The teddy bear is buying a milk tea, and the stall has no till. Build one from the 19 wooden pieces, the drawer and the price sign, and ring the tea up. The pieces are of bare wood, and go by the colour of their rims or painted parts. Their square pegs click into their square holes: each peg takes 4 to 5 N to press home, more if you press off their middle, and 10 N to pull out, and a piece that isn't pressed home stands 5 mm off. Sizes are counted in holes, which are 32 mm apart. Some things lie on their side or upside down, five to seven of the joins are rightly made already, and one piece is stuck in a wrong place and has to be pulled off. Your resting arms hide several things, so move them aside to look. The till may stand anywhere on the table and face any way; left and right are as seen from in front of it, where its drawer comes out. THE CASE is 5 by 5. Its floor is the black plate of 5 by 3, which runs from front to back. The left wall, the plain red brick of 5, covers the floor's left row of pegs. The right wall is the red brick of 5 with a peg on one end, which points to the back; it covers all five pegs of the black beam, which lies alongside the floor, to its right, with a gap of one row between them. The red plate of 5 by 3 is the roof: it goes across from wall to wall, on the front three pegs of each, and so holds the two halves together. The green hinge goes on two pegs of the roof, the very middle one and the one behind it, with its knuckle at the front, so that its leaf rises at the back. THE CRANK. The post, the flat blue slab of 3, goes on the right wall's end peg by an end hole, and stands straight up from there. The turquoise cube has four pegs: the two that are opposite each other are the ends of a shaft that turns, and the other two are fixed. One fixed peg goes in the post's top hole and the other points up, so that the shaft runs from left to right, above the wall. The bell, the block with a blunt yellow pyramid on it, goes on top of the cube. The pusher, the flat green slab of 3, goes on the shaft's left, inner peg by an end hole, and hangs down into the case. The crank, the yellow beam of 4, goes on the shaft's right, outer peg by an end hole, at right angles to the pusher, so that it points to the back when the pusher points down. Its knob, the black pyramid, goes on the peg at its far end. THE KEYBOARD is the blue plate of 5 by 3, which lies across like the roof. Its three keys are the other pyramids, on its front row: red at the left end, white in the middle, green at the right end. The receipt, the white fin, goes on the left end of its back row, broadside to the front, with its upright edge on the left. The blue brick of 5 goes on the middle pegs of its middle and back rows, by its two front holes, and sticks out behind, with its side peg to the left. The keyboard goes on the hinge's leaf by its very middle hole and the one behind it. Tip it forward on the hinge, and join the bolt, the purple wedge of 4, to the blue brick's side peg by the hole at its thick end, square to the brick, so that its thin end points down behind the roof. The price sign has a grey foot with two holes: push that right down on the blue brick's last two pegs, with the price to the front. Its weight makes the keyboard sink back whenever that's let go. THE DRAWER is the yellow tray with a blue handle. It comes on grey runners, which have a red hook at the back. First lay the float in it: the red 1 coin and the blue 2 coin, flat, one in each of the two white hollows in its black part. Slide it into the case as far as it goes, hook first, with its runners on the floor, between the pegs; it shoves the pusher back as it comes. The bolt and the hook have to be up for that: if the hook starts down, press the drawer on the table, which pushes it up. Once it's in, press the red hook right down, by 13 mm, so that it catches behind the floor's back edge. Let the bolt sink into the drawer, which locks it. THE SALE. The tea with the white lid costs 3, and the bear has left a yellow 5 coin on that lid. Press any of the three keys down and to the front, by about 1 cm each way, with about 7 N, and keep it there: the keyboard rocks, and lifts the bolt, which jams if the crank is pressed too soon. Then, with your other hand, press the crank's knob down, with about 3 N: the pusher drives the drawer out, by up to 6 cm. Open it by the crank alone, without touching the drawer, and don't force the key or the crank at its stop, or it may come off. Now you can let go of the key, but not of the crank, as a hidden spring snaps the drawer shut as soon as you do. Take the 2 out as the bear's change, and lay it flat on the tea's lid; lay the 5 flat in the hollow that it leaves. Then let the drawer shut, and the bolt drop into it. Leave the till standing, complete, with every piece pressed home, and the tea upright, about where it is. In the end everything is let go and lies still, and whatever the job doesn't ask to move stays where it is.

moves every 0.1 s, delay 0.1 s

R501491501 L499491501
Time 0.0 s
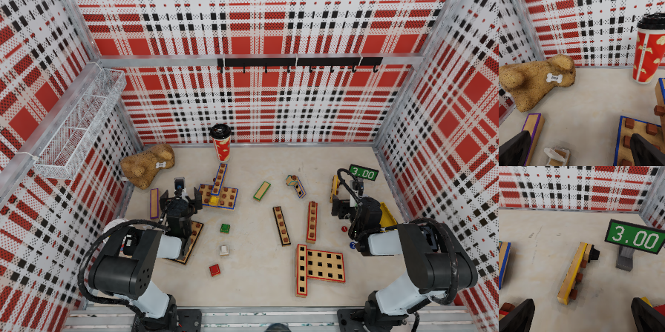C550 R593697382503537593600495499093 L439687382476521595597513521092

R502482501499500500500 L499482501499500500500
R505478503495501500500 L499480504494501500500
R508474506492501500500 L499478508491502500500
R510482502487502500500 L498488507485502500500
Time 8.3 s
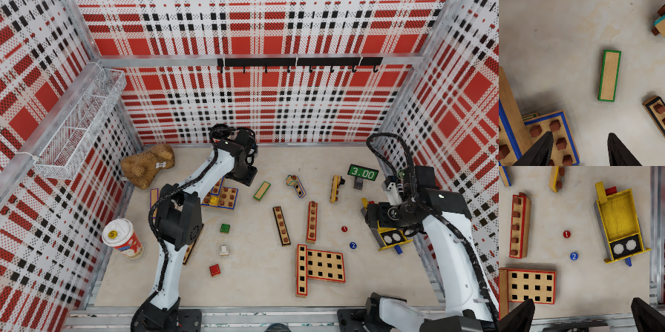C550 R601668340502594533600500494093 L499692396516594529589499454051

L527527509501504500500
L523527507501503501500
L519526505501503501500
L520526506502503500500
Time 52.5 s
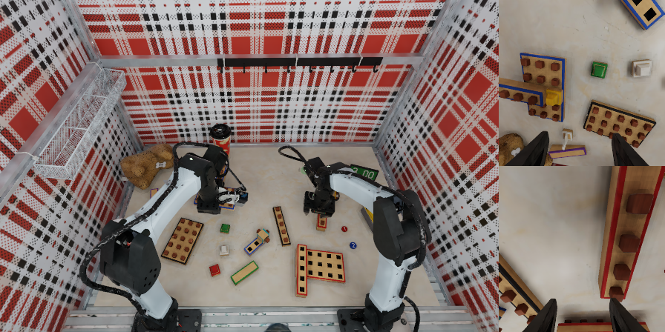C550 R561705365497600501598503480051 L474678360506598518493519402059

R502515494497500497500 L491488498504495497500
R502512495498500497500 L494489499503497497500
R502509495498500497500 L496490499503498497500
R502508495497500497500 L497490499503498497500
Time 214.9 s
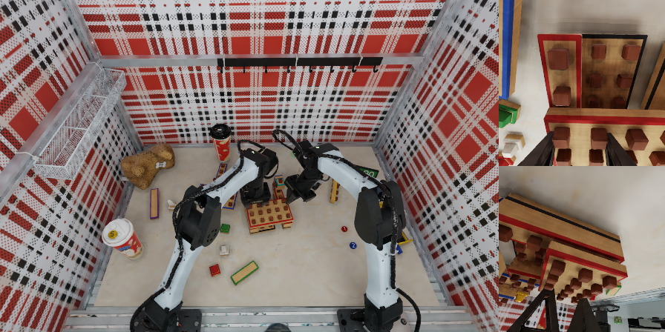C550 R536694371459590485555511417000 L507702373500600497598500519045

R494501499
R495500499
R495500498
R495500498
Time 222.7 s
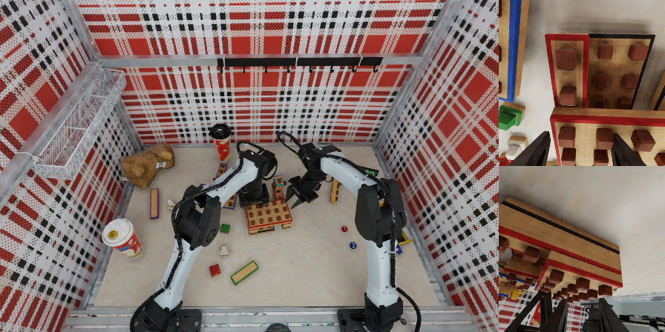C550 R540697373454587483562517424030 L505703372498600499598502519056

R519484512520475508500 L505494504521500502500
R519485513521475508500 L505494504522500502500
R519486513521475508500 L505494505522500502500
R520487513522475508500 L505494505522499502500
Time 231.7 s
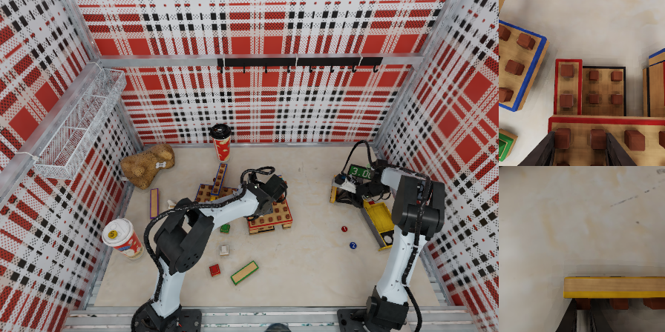C550 R591716390439577519530500595012 L506703374490586549598501519045

R485453511500493500490
R475451518502488500490
R463460518501484500490
R462478508498484500490
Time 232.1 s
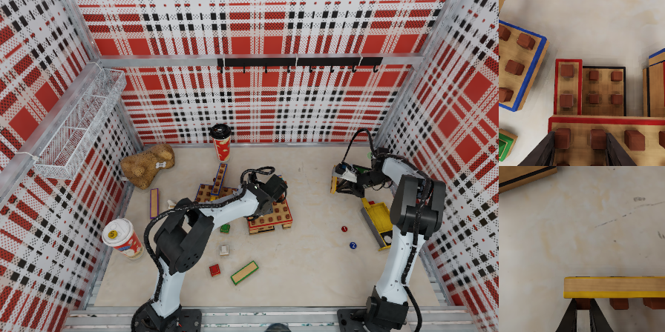C550 R587702398438577518523495597013 L506703374490586549598501519045

R459489501495483501490
R459490499495483501490
R464487502498484500490
R460486498499484500490
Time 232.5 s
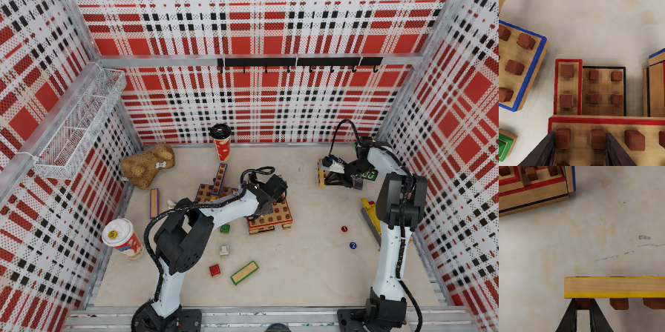C550 R574701402436577506507498600013 L506703374490586549598501519045

R457487493498483500490
R457488492498483500490
R458491490498485500490
R464493486498488500490
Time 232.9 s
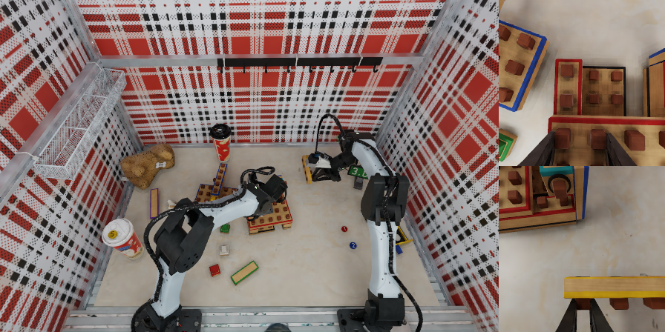C550 R563698403436577498494498600013 L506703374490586549598501519045

R471493486498490500490
R477493490499492501490
R482493494500494501490
R484495493500495501490
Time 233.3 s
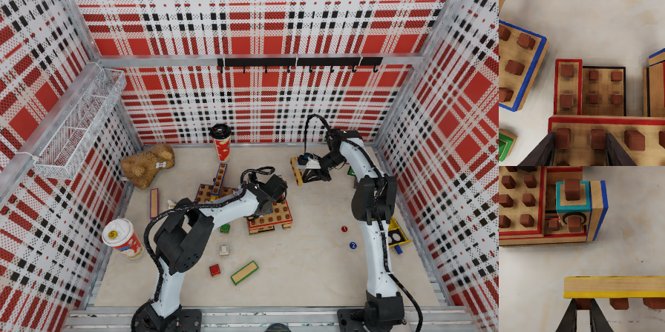C550 R554698400437577491485499599013 L506703374490586549598501519045

R485495493500496501490
R485494494500497501490
R485494495
R485494495
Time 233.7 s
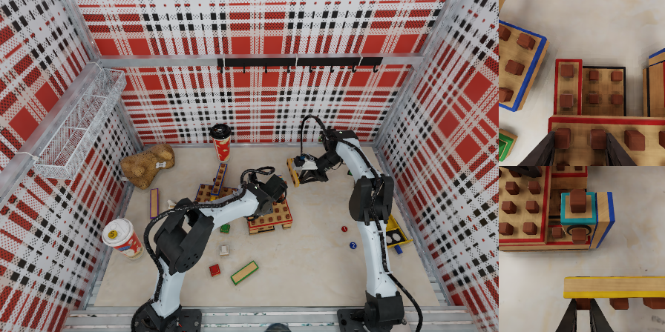C550 R551698399437577489483500598013 L506703374490586549598501519045

R485494495
R488494496
R490490499
R493487500503499501490
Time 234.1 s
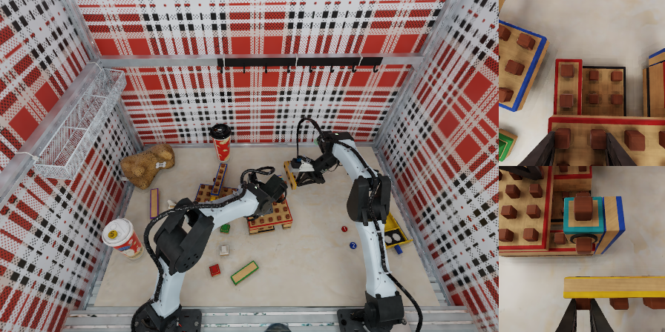C550 R549700397438577487482503598013 L506703374490586549598501519045

R494486500503499501490
R494486501503499501490
R494486500503499501490
R494486501503499501490
R494486501503499501490
R494486500503499501490
R494487500503499501490
R494487500503499501490
R494487500503499501490
R494487500503499501490
R494487500503499501490
R495487500503499501490
R496487501503500501490
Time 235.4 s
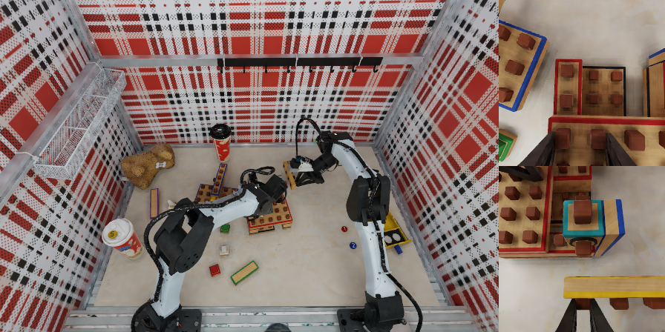C550 R548700397438577486482502598013 L506703374490586549598501519045

R498488501503500501490
R499488502503500501490
R499488501503500501490
R499487501503500501490
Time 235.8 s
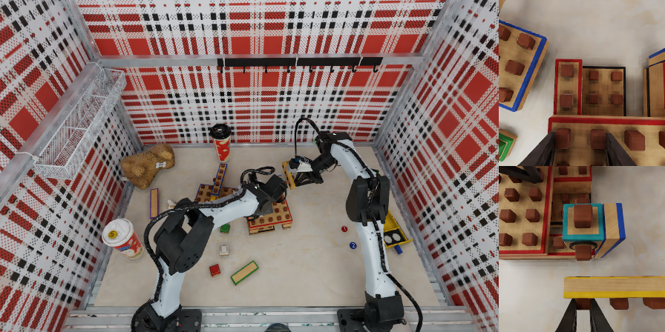C550 R547700397438577487481502598013 L506703374490586549598501519045

R499488501
R499488500
R499488500
R499488500
R499488500
R499488500
R499489500
R499489500
R499488500
R499488500
R499489500
R499488500
R499488500
R499489500
R499488500
R499488500
R499488500
R499488500
R499488500
R499489500
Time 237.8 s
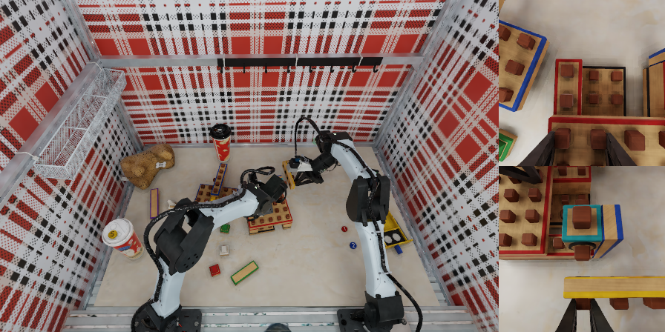C550 R547699398437577488481501598013 L506703374490586549598501519045

R499492500
R500497499
hold
hold
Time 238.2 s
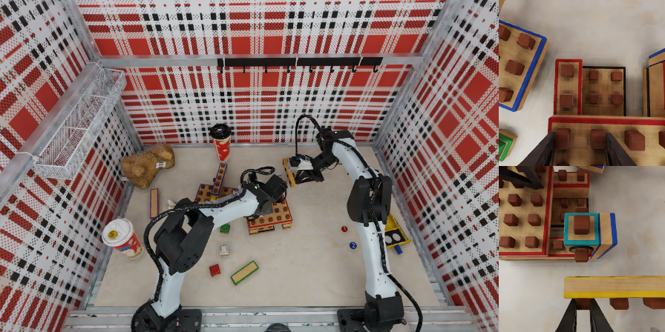C550 R547697398437577489481499598013 L506703374490586549598501519045

hold
R499501499 L500504497498501500490
L499507495497501501490
R498500499 L499510494496501501490
R498500499 L499513493496501502490
R498500500 L498513493496501502490
R496499500 L498515492495501502490
R495499500 L497518491494501503490
R494499500 L497517491494501503490
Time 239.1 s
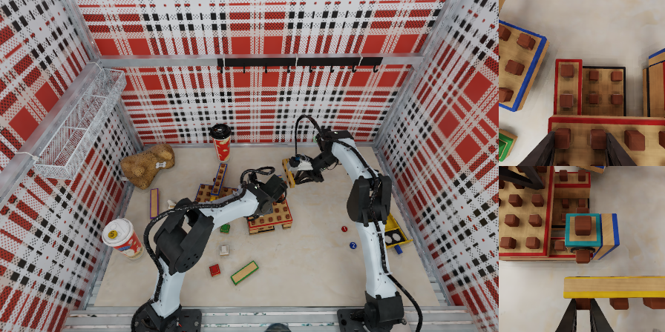C550 R547697397437577488481500598013 L506703374490586549598501519045

R494499500 L497517491494501503490
R495499501 L496517492494501503490
R496499501 L496517491494501502490
R497500501 L496517491494501503490
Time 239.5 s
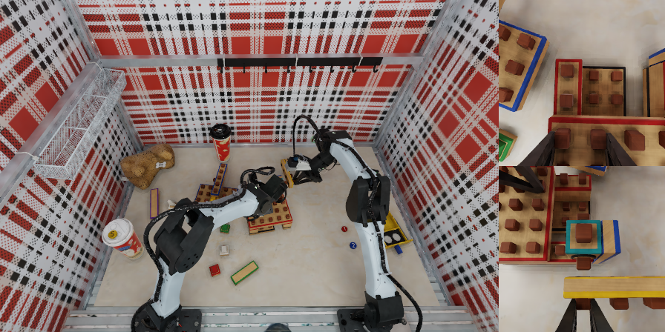C550 R545697397437577488481500598013 L506703374490586549598501519045

R498500501 L497517491494501503490
R498499501 L497517491494501503490
R499499501 L497517491494501503490
L497517491494501503490
L496517491494501503490
L496517492494501503490
L496517491494501503490
L497517491494501503490
L497517491494501503490
L496517491494501503490
L496517491494501503490
L496517491494501503490
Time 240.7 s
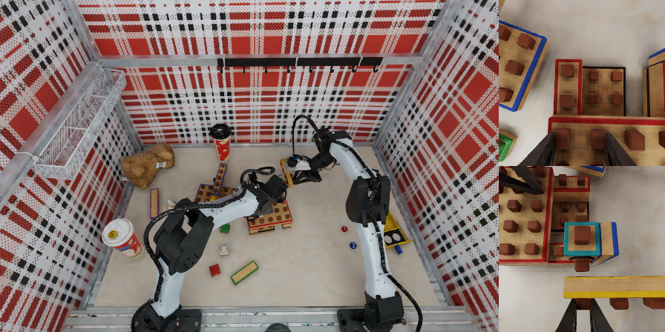C550 R545697397437577489481499598013 L506703374490586550598501519045

R496501498500499501490 L496517491494501503490
R492501496 L497517491494501503490
R490500495500498501490 L497517491494501503490
R491499496 L496517491494501503490
R492499498501498501490 L496517492494501503490
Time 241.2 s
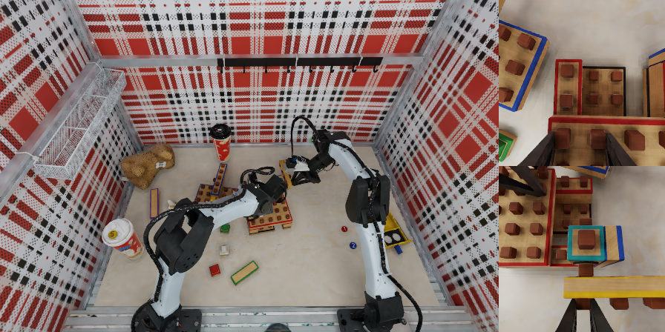C550 R544697396437577488481500598013 L506703374490586550598501519045

R492499498 L497517491494501503490
R490498497500497502490 L497517491494501503490
R487497496500497503490 L497517491494501503490
R489497497500497502490 L496517491494501503490
R490497498 L496517491494501503490
R493498499500498502490 L497517491494501503490
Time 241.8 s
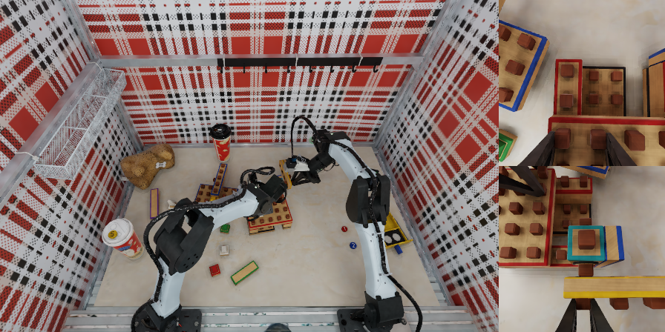C550 R544697396437577488481500598013 L506703374490586550598501519045

R496499500500499501490 L497517491494501503490
R498501499 L497517492494501503490
R498502499 L497517491494501503490
R497501499 L497517492494501503490
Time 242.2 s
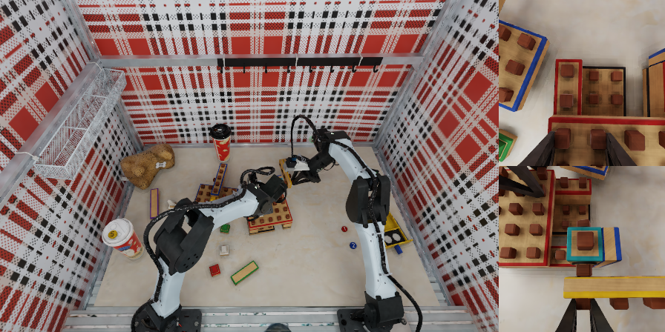C550 R544696397437577489481499598013 L506703374490586550598501519045

R497501499 L496517492494501503490
R497501499 L497517491494501503490
R497501499 L497517491494501503490
R497501499 L497517491494501503490
R497501499 L497517492494501503490
R497501499 L496517492494501503490
R497501499 L496517491494501503490
R498502499 L497517491494501503490
R498503499 L497517491494501503490
R498504499 L497517491494501503490
R498505499 L496517491494501503490
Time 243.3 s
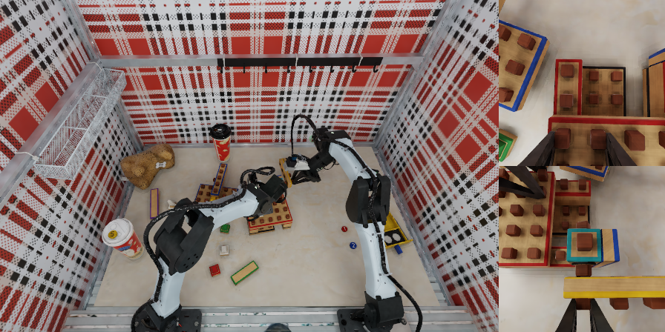C550 R544695397437577489481499598013 L506703374490586550598501519045

R498505499 L497517491494501503490
R498505499 L497517491494501503490
R498505499 L497517491494501503490
R498505499 L496517491494501503490
R498505499 L497517492494501503490
R498506499 L497517492494501503490
R498506499 L497517491494501503490
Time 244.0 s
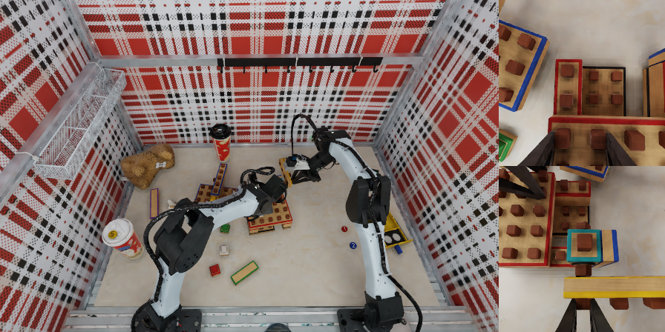C550 R544695397437577489480498598013 L506703374490586550598501519045

R498506499 L497517491494501503490
R498505499 L497517491494501503490
R498504499 L496517492494501503490
R498504499 L497517491494501503490
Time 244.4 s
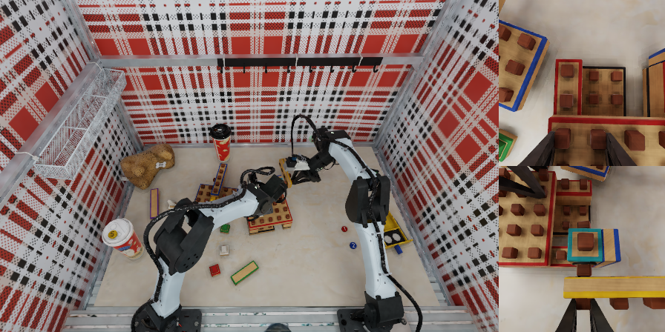C550 R544696397437577488480499598013 L506703374490586550598501519045

R498504500 L497517491494501503490
R501502500 L497517491494501503490
R504500501500500500490 L496517491494501503490
R507500501 L497517491494501503490
R509500502 L497517491494501503490
R512501502 L497517492494501503490
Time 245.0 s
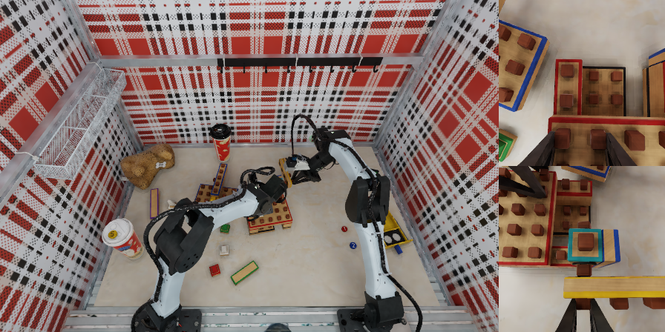C550 R544695397437577488479498598013 L506703374490586550598501519045

R514502502 L497517491494501503490
R513503502 L497517491494501503490
R511504502 L496517492494501503490
R507506502499502498490 L496517491494501503490
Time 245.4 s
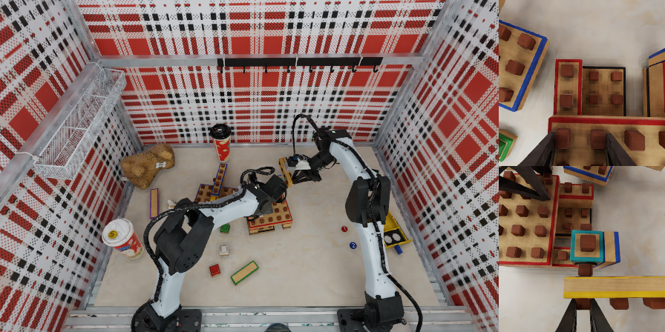C550 R544694396436576487478497597013 L506703374490586550598501519045

R503508501499502498490 L497517491494501503490
R501509501499503498490 L497517491494501503490
R502509501499503498490 L497517491494501503490
R505506502499503498490 L496517491494501503490
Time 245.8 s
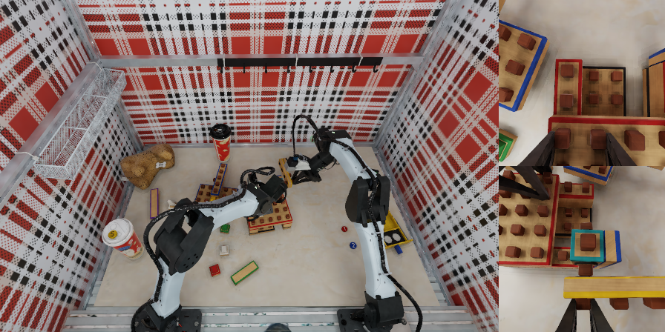C550 R544696396436576487478499598013 L506703374490586550598501519045

R508501504500503498490 L497517491494501503490
R508500504501503498490 L496517491494501503490
R510501505501503498490 L497517491494501503490
R513501506501503498490 L497517491494501503490
R513501506501503498490 L496517491494501503490
R512501505500503498490 L497517491494501503490
R511501505500503498490 L497517491494501503490
R511501505500503497490 L497517491494501503490
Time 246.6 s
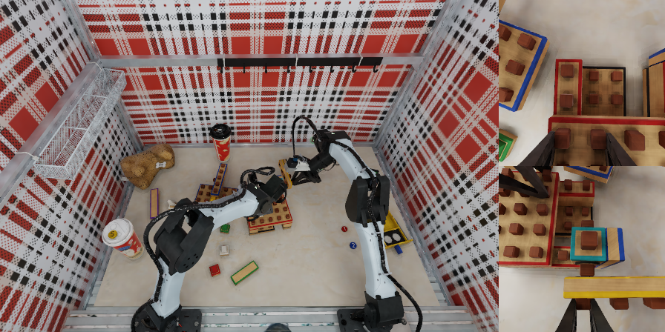C550 R544696396436575487479499598013 L506703374490586550598501519045

R511503504500503497490 L496517492494501503490
R511504503500503497490 L496517491494501503490
R511505503499503497490 L497517491494501503490
R511505503499503497490 L497517491494501503490
R511505503499503497490 L497517491494501503490
R511505503499503497490 L497517491494501503490
R511505503499503497490 L496517491494501503490
R511505503500503497490 L496517491494501503490
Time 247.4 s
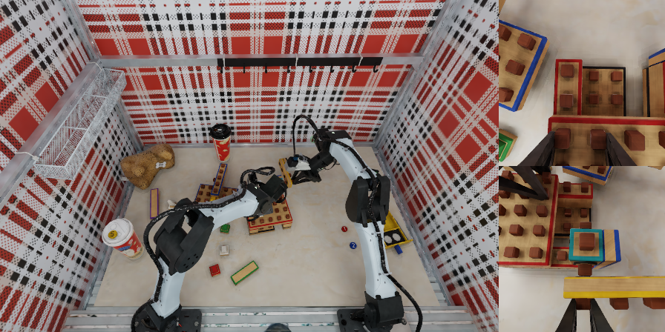C550 R544695397435575488479498598013 L506703374490586550598501519045

R509505502500502497490 L497517491494501503490
R506505501500501497490 L497517491494501503490
R504502502 L496517492494501503490
R503501501 L496517492494501503490
